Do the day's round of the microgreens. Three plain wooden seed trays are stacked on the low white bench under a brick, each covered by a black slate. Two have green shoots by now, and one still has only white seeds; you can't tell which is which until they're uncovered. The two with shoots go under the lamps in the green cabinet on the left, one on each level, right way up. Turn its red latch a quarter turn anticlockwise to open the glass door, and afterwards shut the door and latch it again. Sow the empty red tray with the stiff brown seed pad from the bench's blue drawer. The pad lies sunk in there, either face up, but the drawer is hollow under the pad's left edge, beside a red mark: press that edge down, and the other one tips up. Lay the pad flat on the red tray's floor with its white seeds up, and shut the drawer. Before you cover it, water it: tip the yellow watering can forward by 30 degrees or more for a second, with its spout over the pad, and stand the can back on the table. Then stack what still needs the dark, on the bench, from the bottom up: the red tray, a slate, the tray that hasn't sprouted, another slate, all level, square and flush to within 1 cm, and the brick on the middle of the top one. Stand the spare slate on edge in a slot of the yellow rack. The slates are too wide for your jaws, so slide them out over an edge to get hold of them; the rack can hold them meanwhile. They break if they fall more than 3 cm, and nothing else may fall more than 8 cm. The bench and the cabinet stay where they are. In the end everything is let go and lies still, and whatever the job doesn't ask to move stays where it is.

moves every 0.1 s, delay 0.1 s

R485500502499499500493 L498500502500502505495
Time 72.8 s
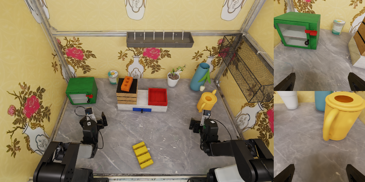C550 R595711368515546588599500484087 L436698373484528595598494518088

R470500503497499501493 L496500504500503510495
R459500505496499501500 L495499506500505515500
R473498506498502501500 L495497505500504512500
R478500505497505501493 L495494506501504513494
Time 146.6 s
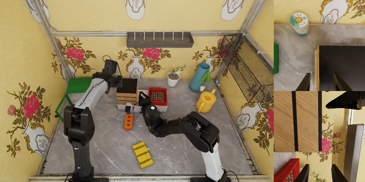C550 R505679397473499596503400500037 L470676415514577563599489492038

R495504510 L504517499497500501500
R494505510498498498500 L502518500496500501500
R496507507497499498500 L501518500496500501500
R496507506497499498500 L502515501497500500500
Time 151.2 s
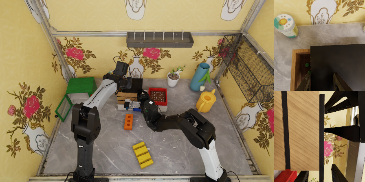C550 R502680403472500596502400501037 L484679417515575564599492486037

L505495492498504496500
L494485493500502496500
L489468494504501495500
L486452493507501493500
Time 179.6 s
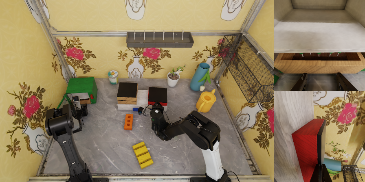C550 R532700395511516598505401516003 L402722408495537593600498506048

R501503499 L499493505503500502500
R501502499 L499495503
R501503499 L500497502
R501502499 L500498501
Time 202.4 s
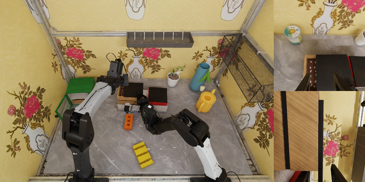C550 R502690403473502596502400503036 L479667415517565574598485490038

L500502499
L500502499
L500502499
hold
L500502499
L500502499
L500502499
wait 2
R500500500500500500489
R500500500500500500489
R500500500500500500493
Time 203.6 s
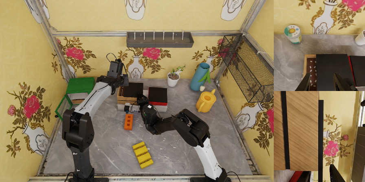C550 R502690403473502596502400503025 L479668414517565574598486490038

hold
hold
hold
R500500500500500500488
R500500500500500500488
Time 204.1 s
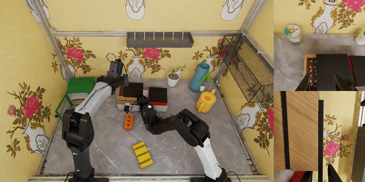C550 R502690403473502596502400503016 L479668414517565574598486490038

R500500500500500500493
hold
hold
hold
R500500500500500500488
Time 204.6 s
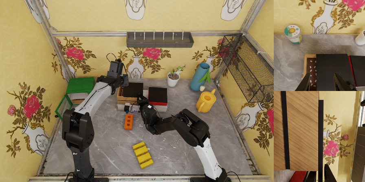C550 R502690403473502596502400503009 L479668414517565574598486490038

R500500500500500500488
R500500500500500500495
R500500500500500500495
R500501500500500500495
R500486500
R501471499
R501462499
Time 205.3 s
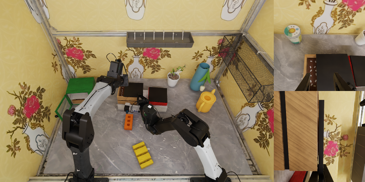C550 R502688403473504596500400504006 L479668414517565574598486490038

R501455490496499500495
R500451481493497501495
R503459469487496500495
R504471459482494499495
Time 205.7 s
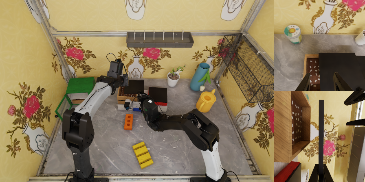C550 R503675400472509596500400509006 L479668414517565574598486490038

R503492465483495498495
R505506464479494495495
R507514462476494493495
R507514467479495494495
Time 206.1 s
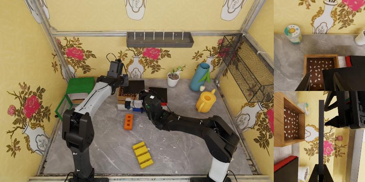C550 R505670389468525591498403526006 L479668414517565574598486490038

R506504465481495496495 L494510491500500502495
R505499465482495498495 L488521482500500505495
R505496466482495497495 L485523476501500507500
R505490464482495498495 L481508478506499508500
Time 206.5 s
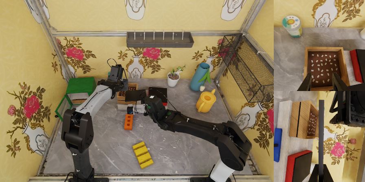C550 R507672379465544583491411544006 L476682408514573567599490491034

R505488462482495499495 L480494483512499507500
R505491463483496499495 L481489487513499507500
R507495458480495498495 L485494499512498506500
R508499454477494497495 L489498513511498505500
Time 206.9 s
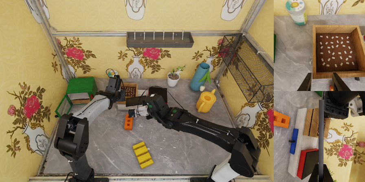C550 R508668368462560571487421560006 L471688401508571570600498491034

R507499463482495497495 L492495516510498503500
R508500460481495497495 L494492514508499502500
R509502456479494497495 L494493510506499501500
R507501464482496498495 L494493507505499501500
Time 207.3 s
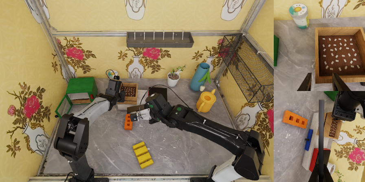C550 R510669359462571559482432571006 L471688403507568573600499491034

R507502460481495498495 L494495505503499501500
R508503455479494497495 L495495505503499501500
R507502462483495498495 L495495504503499501500
R508504458481494498495 L497495503
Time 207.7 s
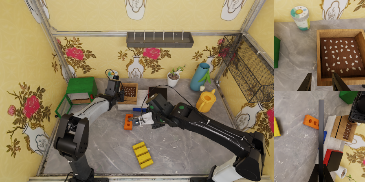C550 R512670348462582543478447582006 L470688404507566574600500491034

R509506455479494498495 L499497501
R507504462482495498495
R507505458481494498495
R508507454479494498495
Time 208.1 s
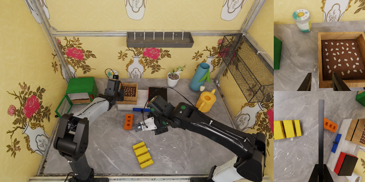C550 R514673339463589527473461588006 L469687405506565575600500492034

R507506460482495498495
R508507456480494498495
R510509453478494497495
R509508458481494497495
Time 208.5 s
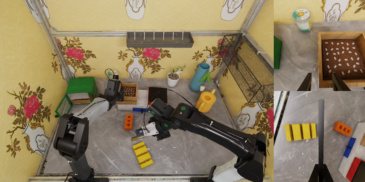C550 R515675329463592511469477592006 L469687405506566575600500492034

R510511459481494497495
R511513461482495497495
R511515462482495496495
R509512468485496497495
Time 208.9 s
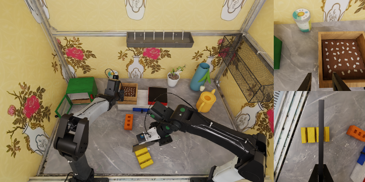C550 R517678319465594495465492593006 L469687405506566575600500492034

R507512475488496498495
R506514481491497498495
R506514484493497498495
R503512487495498500495
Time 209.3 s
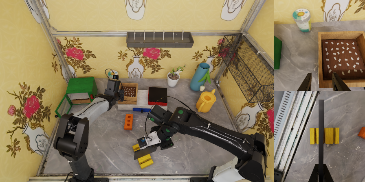C550 R518682317467594490464498593006 L469687405506566575600500492034

R502510488495498501495
R501509489495498501495
R501509489495498501495
R501508489496498500495
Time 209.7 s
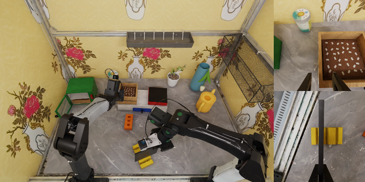C550 R518685316467594489464498593006 L469687405506566575600500492034

R502506489496498500495
R502503490496498500495
R502502490496498500495
R503502490496498500495
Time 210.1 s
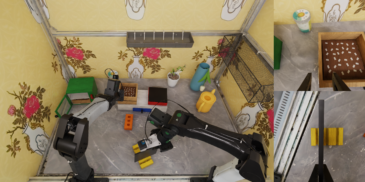C550 R518686316467594489464498593006 L469687404506565575600500492034

R503502490496498500495
R503502491496498500495
R502501493497498500495
R501501495
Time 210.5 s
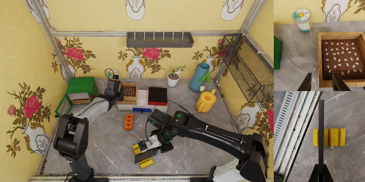C550 R518686314466593486463500593006 L469687404506565575600500492034

R502501497
R502501498
R502501499
hold
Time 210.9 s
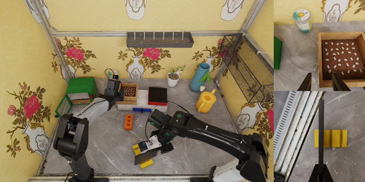C550 R518686313466593485463502593006 L469687404506565575600500492034

hold
hold
hold
R500504501 L500506505499499500500
R500509502 L500511511
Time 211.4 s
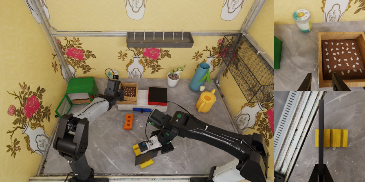C550 R518686313467593484462502593006 L469687404506565575600500492034

R499513502 L500515516498499500500
R496513504 L500519521
R494508505 L500519524
R493503505 L499516525
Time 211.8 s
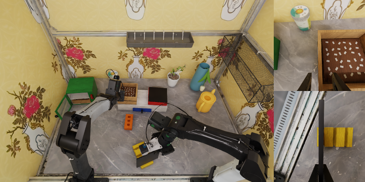C550 R519691312468593483462504592006 L469692408505567574600501492034

R494500505 L500510521
R495500504 L500508515
R496501504 L500506510499500499486
R496501504 L500506509499500499486
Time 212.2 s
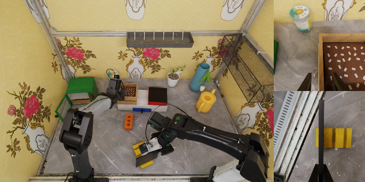C550 R519691313468593484462503592006 L469693410505567574600501493027

R496501503 L500506509499500499493
R498501502 L500506509
R499501502 L499506506
L499503503
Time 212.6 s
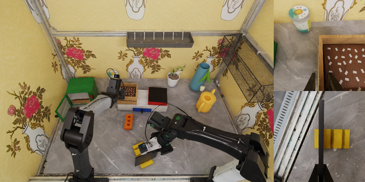C550 R518690313466593485462501592006 L469694412505567574600500493020

L500502501500500500490
L500502501500500500490
L500502500500500501494
hold
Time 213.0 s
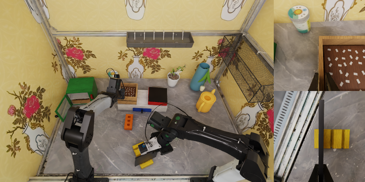C550 R518691313466593485462501592006 L470694412506567574600499493011

hold
hold
L499502500500500501490
L499502500500500501490
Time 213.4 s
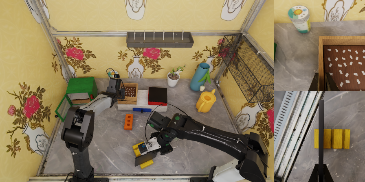C550 R518691313467593484462502592006 L469694412506567574600500493007

L500502499499500500494
L500502499499500500494
L500502499499500500494
L501486499
L502471499
L502469499
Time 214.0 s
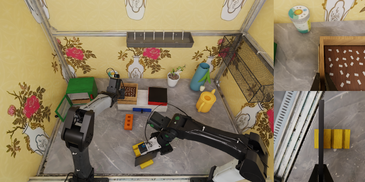C550 R518691313467593484462502592006 L469692412505569572600500493007

L514463499
L527461498504501499494
L525465499505501499494
L535471499505501497494
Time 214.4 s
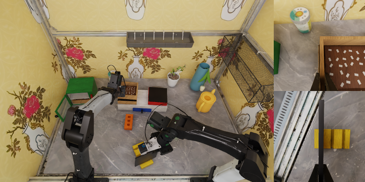C550 R518691313467593484462502592006 L473687411504570571600503491007

L538478499504499497494
L542480500504498497494
L548481500504498496494
L548481499505498496494
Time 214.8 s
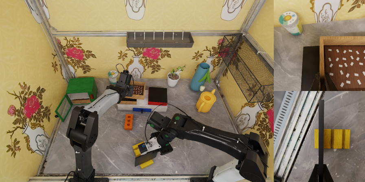C550 R518691313467593484462502592006 L486686410506570571599504488007

L545480500505496495494
L544480500505496495494
L544479500505496495494
L543480499505496496494
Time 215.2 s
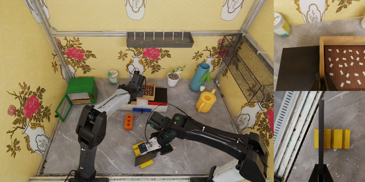C550 R518691313467593484462502592006 L503686409507570571599504487007

L542481499504496496494
L538482499504496496494
L531484499504496496494
L524484498504496496494
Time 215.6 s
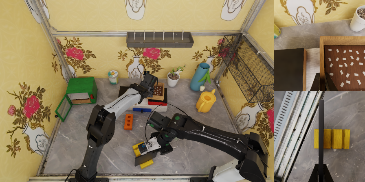C550 R518691313467593485462502592006 L514685408507570571599503487007

L516484499504496496494
L511487501504496496494
L507490501504497496494
L506491502505497495494
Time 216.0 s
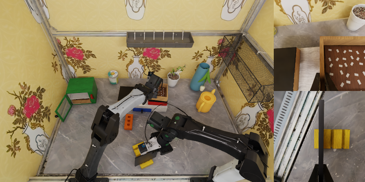C550 R518691313467593485462502592006 L517687408506570571599504488007

L507492502505498495494
L508494502505498495494
L508495501505498495494
L509496501505498495494
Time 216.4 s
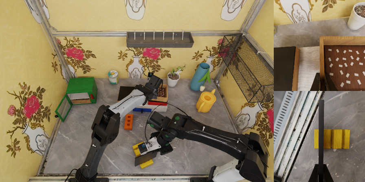C550 R518691313467593485462502592006 L518689408506570571599504488007

L509495501505498495494
L509491502505498495494
L508489502505498495494
L507488502505498495494
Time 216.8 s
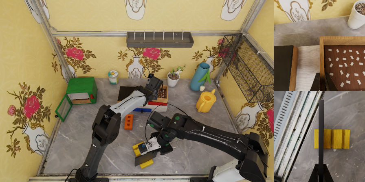C550 R518691313467593485462502592006 L518690408506570571599504488007

L507487502505498495494
L507488502505498496494
L506488501504498496494
L503490501503498497494
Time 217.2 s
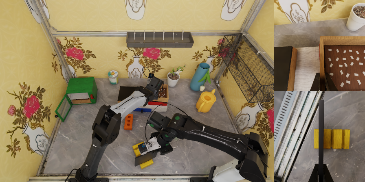C550 R518691313467593485462502592006 L520689408507568573599502489007

L501492501
L499493501
L499494500
L499494500
